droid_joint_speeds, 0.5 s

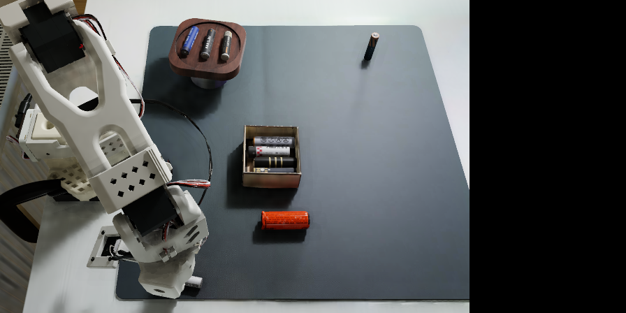R joints 57 -1 38 54 138, 97 -133 15, 4 1 -100, -21 -98 -2, 9. Camera 150 -281 476, 0 52 -85, 100 -1 0

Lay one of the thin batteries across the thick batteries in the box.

[-0.19, -0.32, -0.14, 0.48, -0.48, 0.97]
